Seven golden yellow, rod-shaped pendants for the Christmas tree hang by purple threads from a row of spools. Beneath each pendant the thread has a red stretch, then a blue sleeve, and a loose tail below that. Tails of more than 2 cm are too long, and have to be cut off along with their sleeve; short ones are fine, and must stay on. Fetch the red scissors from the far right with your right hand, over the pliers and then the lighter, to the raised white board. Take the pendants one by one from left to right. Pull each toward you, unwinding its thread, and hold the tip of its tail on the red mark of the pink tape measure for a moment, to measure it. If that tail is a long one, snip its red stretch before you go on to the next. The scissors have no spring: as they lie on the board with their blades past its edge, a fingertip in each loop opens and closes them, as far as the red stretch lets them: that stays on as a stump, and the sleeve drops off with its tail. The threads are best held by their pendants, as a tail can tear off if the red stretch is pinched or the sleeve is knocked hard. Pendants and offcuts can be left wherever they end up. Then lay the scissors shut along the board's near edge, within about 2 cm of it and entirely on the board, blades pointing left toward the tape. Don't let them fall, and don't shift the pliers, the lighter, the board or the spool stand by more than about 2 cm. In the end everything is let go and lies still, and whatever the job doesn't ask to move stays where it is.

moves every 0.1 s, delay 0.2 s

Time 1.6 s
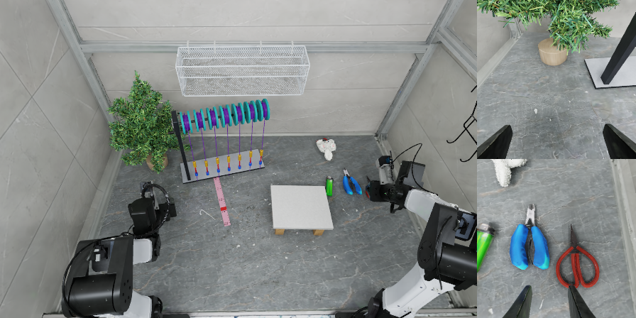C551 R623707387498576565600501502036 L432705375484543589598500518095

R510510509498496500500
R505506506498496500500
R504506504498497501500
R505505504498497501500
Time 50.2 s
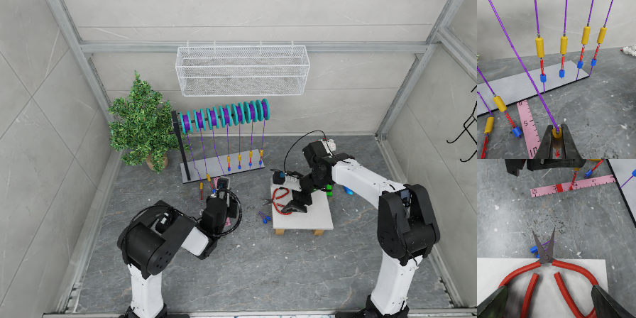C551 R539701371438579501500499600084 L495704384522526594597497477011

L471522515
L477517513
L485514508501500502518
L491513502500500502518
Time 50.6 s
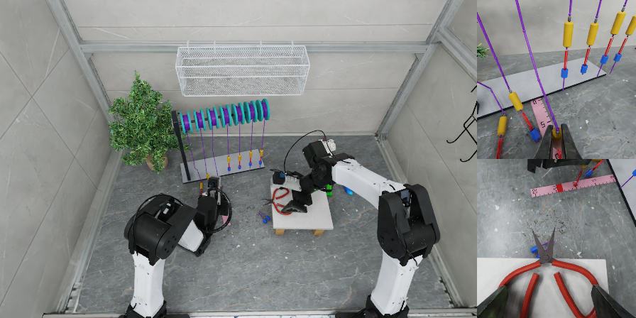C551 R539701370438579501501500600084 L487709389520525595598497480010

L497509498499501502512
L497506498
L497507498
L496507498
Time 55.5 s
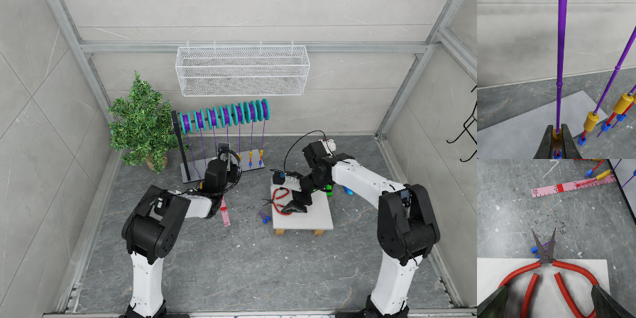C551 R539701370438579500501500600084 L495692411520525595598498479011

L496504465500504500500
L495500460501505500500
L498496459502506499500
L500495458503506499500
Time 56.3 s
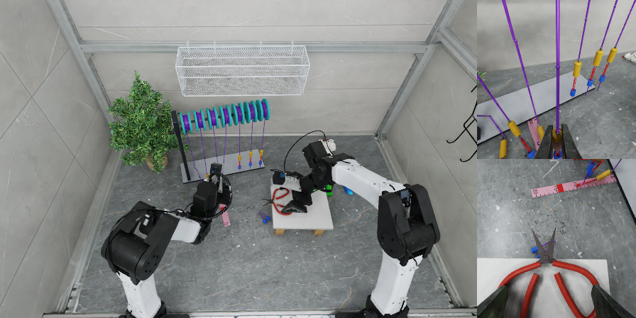C551 R539701370438579500501500600084 L491696390526527593596498473011

L502501480501504500500
L502502481501504500500
L502501483501503500500
L503500487
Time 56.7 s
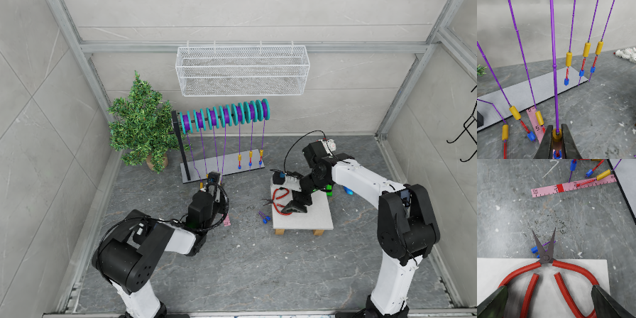C551 R539701370438579500501500600084 L490696382529526592595498470011

L503502492
L502505495
L502508496
L502511496
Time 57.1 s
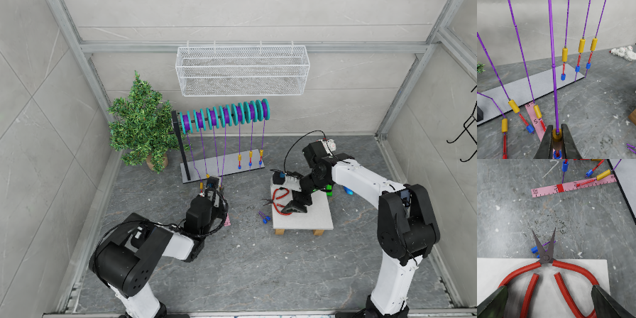C551 R539701370438579500501500600084 L490696379531525592595498469011

L503513496
L503512496
L502510496
L502509497
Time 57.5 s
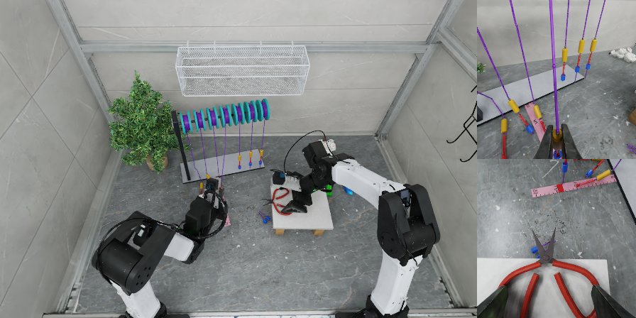C551 R539701370438579500501500600084 L490697379531524592595497468011

L502509497
L502509497498501502500
L502509497498501502500
L501509497
L501507498
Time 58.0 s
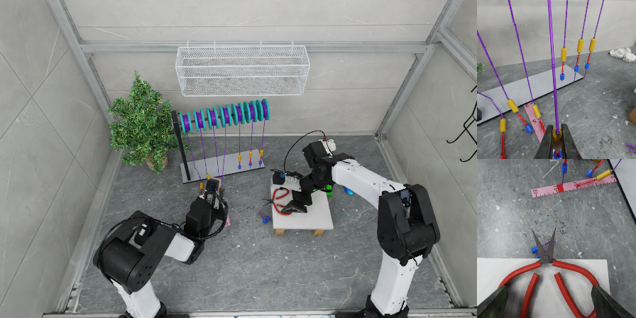C551 R539701370438579500501500600084 L490697378532523592595497468011

L500504499
hold
hold
hold
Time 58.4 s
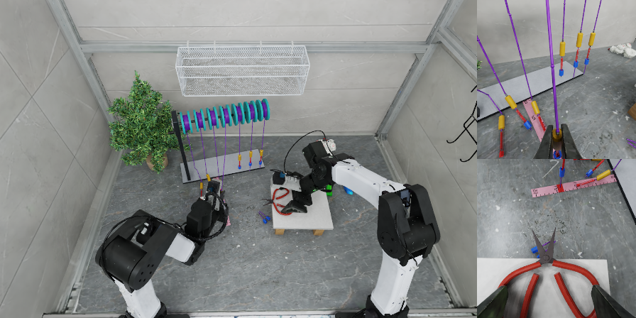C551 R539701370438579500501500600084 L490699378532525591595498467011

L503493499
L506485498
L519481494
L530477492
L528479495
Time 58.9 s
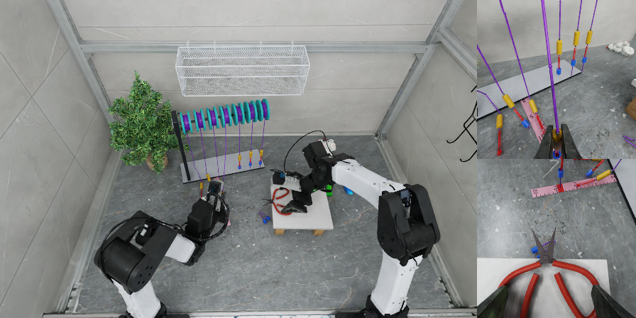C551 R539701370438579500501500600084 L492699376533527590594499466011

L527482496501496498500
L527484496501494497500
L528485495501494497500
L533487495500495497500
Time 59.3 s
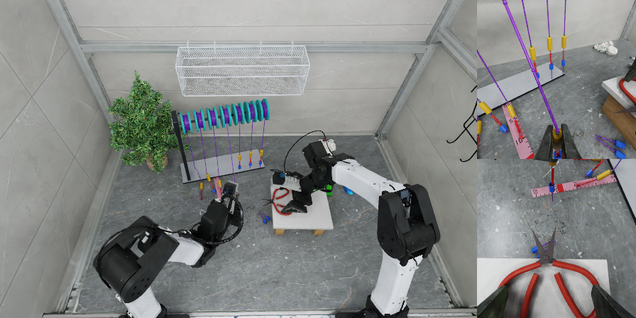C551 R539701370438579500501500600084 L504696373536527589593500462011

L529494497499494498500
L522498499498494499500
L519500501498495500500
L516499503498495500500
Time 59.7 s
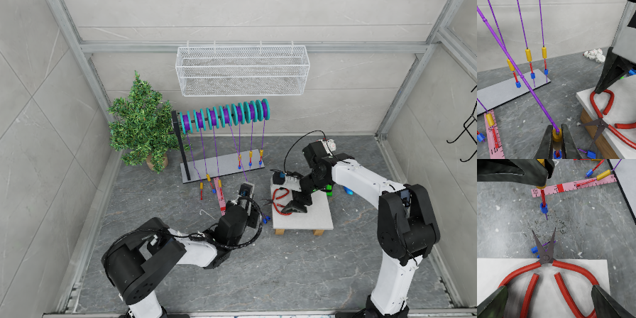C551 R539701370438579500501500600084 L515692370537524590593499462011

L516498504499496499500
L514498503499496499500
L511498504499497499500
L510497505499497499500
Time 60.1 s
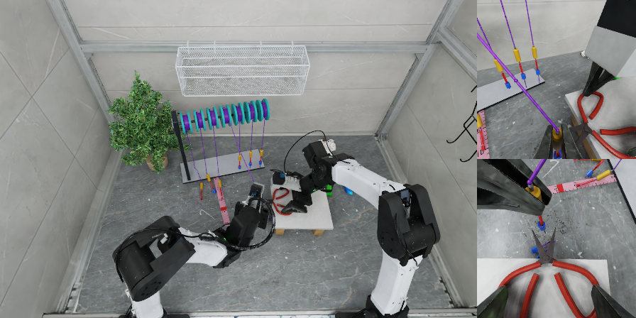C551 R539701370438579500501500600084 L521692370535525590593500464011

L509496505499497498500
L510496504500498498500
L510497503
L508497503
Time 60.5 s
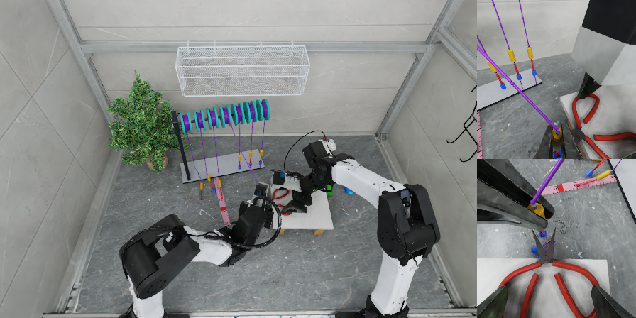C551 R539701370438579500501500600084 L525692370534526590594500465011

R500500500500500500493 L506496503
R500500500500500500493 L504495503500498498500
R500499501500500500486 L503495503500498498500
R500499502500500500489 L503495503
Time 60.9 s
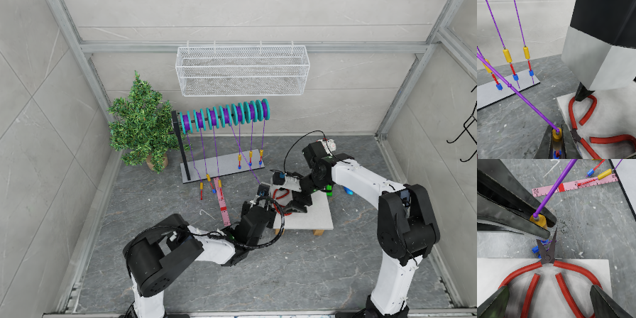C551 R539701370439579500500500600079 L526693370534526590594500465011

R500498502500500501482 L503495503500498498500
R500498502500500501487 L502496502
R500498502500501501481 L501498501
R499498502500501501487 L499499501
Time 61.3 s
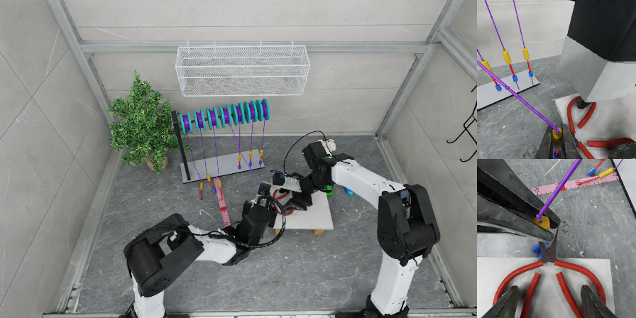C551 R539701370439579500500500600059 L527692371533526591594499466011

R499498502500501501480
R499498503501500501486
R499499504501500501479
R499499504501500501485 L502499500
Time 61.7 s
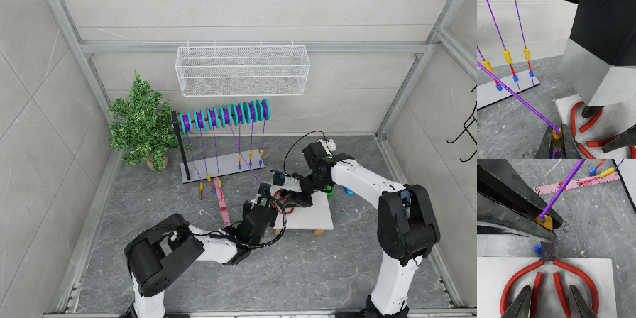C551 R539701369439579499500501600035 L527692371532526591594499467011

R499499504501500501487 L502499500
R499499504501500501488 L502499500
R499499504501500501488 L502499500
R499499504
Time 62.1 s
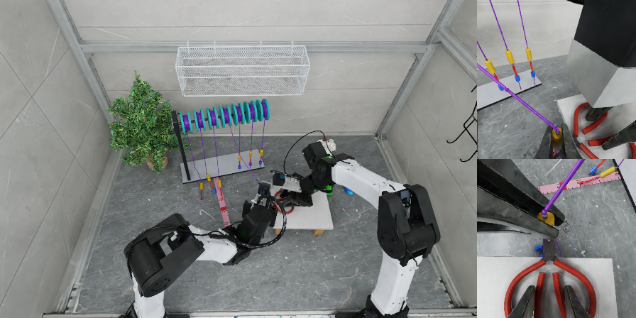C551 R539701369439579499500501600029 L527692371531526591595499468011

R499499504
R499499504
R499499504
R499499504
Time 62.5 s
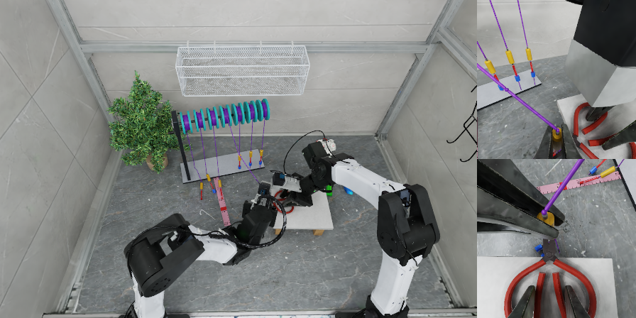C551 R539701369439579499500502600029 L527692371531526591595499468011

R499499503
R498499503
R498499502
R499499501
R499499502
hold
R499499501
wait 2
R499499501501500500516
R499499501501500500516
R499499501501500500528 L491500498
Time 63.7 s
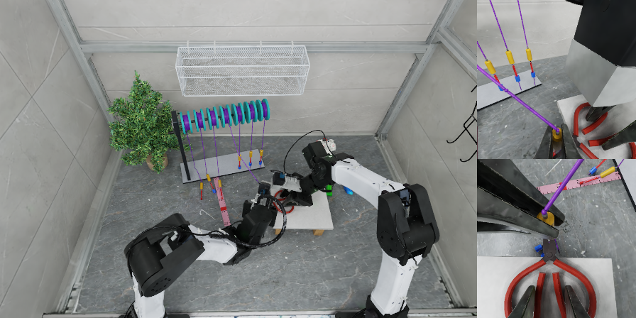C551 R539701369439579499500502600031 L527692371531526591595499468011

R501499499500501499517 L477501498
R502499498500501499523 L461504499500497501500
R502499497499501499515 L449504500500496501500
R503499496499500499508 L449499502501495501500
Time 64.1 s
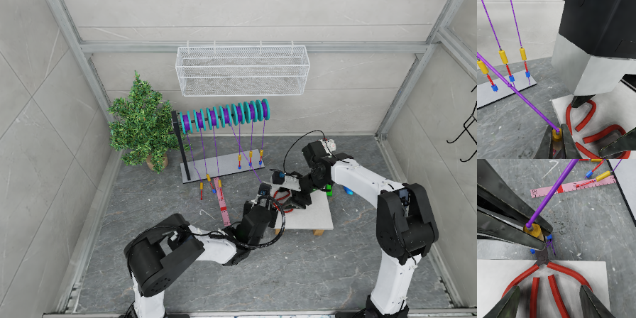C551 R539701371438578500500500600063 L527693370535526590593498464011

R503500496499500499511 L456502511502494500500
R503500496499500499511 L462508519503493500500
R502500496499500499506 L463516525503492500500
R502500496 L464526528501492502500
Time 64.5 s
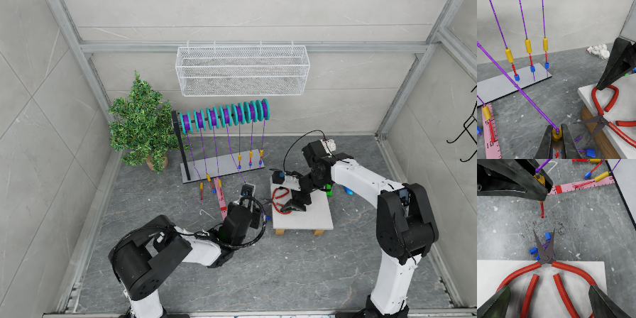C551 R539701371438578501500499600081 L514695372533527590594497466011

R502500496 L465530527500492502500
R502500496 L467526528501492502500
R502500496 L469521530503492501500
R502500498 L470517532503492500500
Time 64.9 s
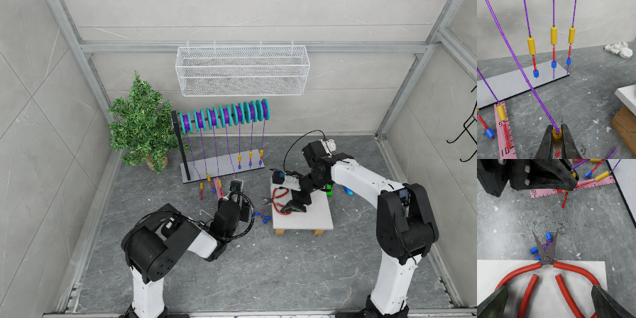C551 R539701371438578500500500600084 L505704380528528592596497472011

L476509524504494500500
L478507520503495500500
L479511517502497502500
L482509513501497502518
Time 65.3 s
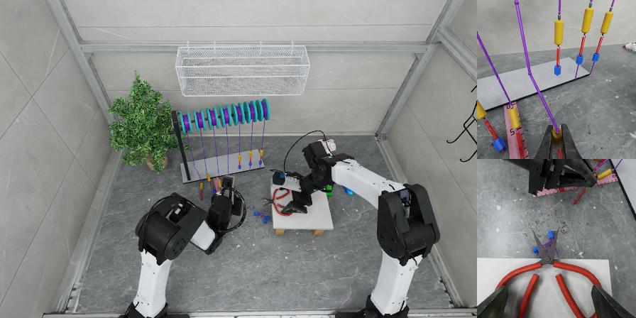C551 R539701370438579500501501600084 L499710389523526594597497477011

L484506507500496502518
L489501502500497502512
L490500501500497502500
L490501501500496502500
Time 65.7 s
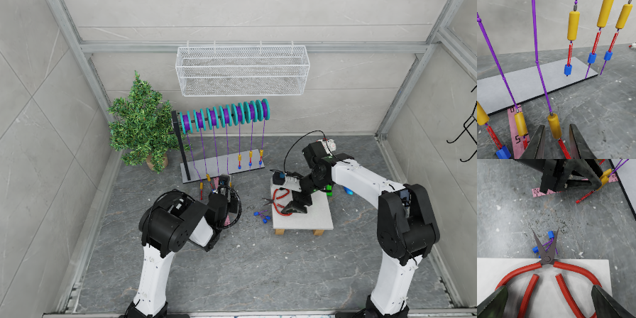C551 R539701370438579500501501600084 L496712393524526594597497476027

L489501501500496502500
L494494503500496502500
L500487505500496502500
L508477513500497501500
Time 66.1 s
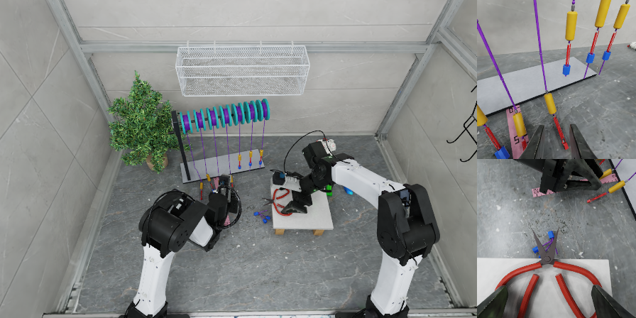C551 R539701370438579500501501600084 L496712393524526594597497476028

L515467520
L515468518
L514474519
L512483518497498503500
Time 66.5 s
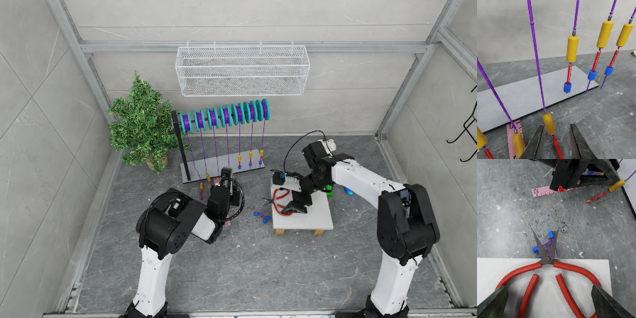C551 R539701370438579500501501600084 L498706398522524595597497478028

L509489515496498503500
L506490514496498502500
L503495511496499503500
L502495511496499502500
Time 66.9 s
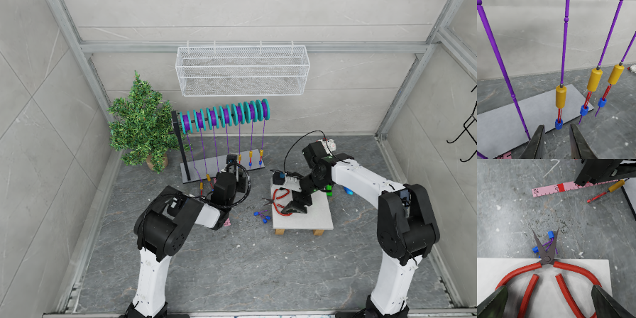C551 R539701370438579500501501600084 L503698406522522595598497478028

L502495510497499502500
L501498509497499502500
L500500508497499502500
L498502507497499502500
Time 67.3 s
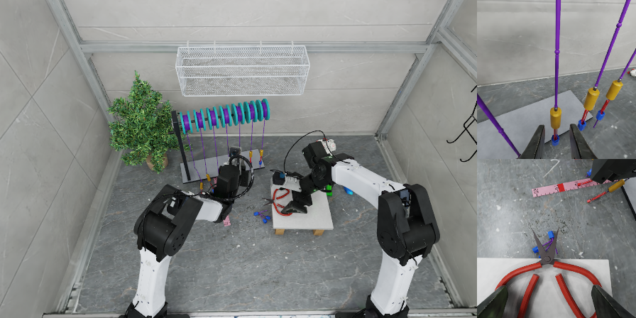C551 R539701370438579500501501600084 L505694409522523595598497478028

L498503507496499502500
L499504507496499502500
L499505506496500502500
L499507504496500502500
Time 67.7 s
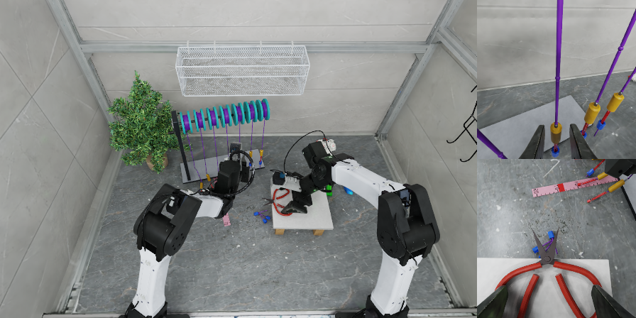C551 R539701370438579500500501600084 L505692412521523595598497479028

L499511501496500502500
L499511501496500502500
L499510500497500502500
L499510500497500502500
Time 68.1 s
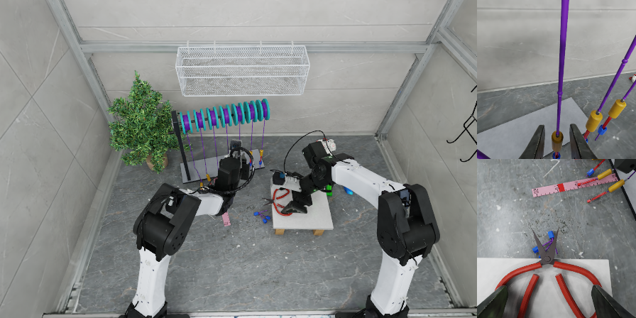C551 R539701370438579500500501600084 L505691413521523595598497479028

L499509500497500502500
L499506501
L500502501
hold
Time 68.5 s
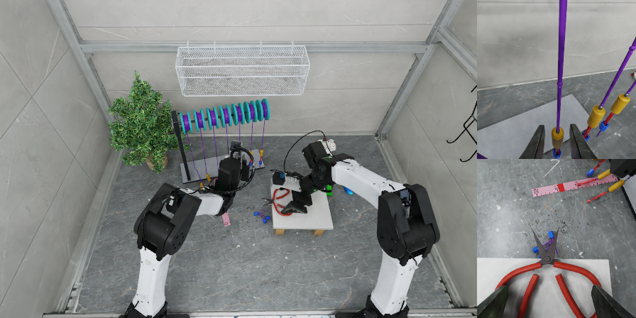C551 R539701370438579500500501600084 L505693413521526594598498479028

hold
hold
hold
L500499500501500500485
L500499500501500500485
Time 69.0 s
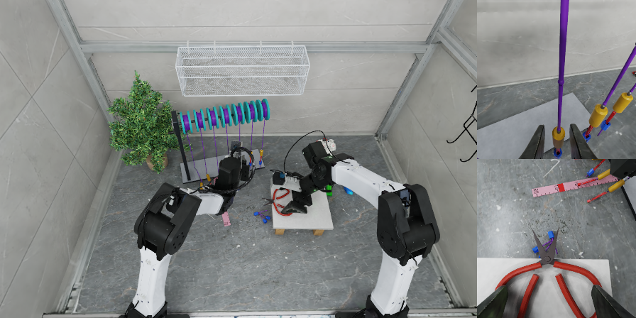C551 R539701370438579500500501600084 L505693413520527594598499479028

L500500500501500500492
hold
hold
hold
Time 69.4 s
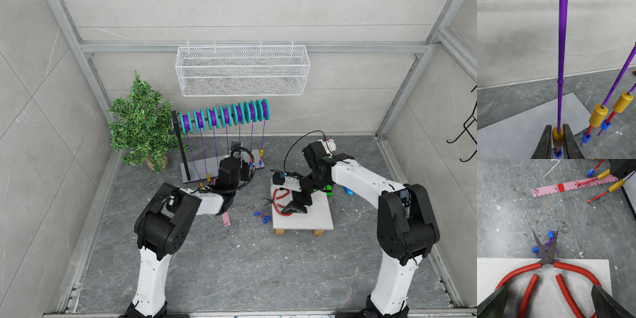C551 R539701370438579500500501600084 L505694413520527594598499479014

L500498500501500499494
L500499499500500499494
hold
hold
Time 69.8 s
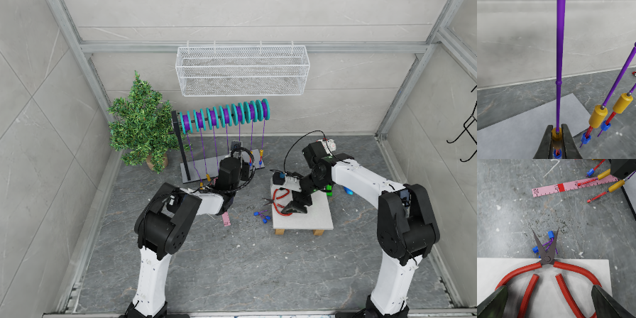C551 R539701370438579500500501600084 L505693413521526594598499479011

hold
L497502491
L493504483500501500500
L488507470500503500500
L486504462500504500500
L488494465502505498500
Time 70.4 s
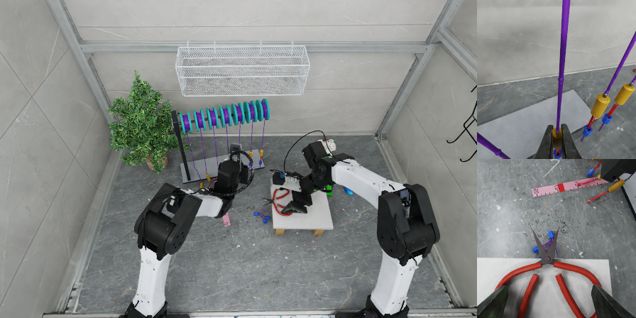C551 R539701370438579500500501600084 L504695412521526594598499479011

L489489466504505498500
L489489465505505498500
L487493463504505498500
L487494463504505499500
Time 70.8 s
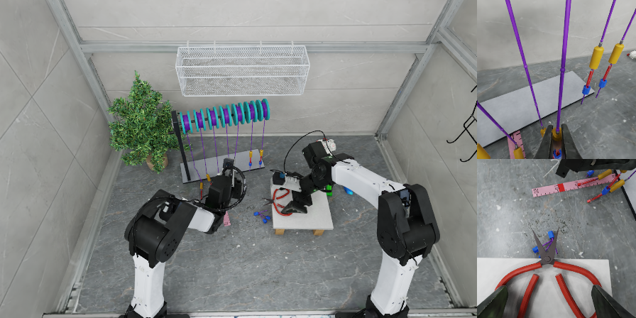C551 R539701370438579500500501600084 L499701398524529592597499475011

L489494466504505499500
L490494470503505499500
L493492478503504499500
L495493483503503499500
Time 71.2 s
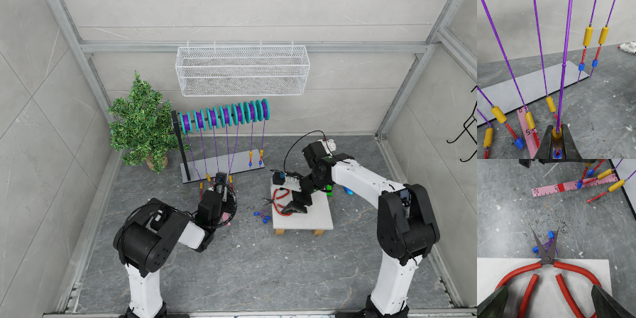C551 R539701370438579500500501600084 L494703386528528592596499471011

L495495486503503499500
L495498486502502500500
L495499488
L497496492
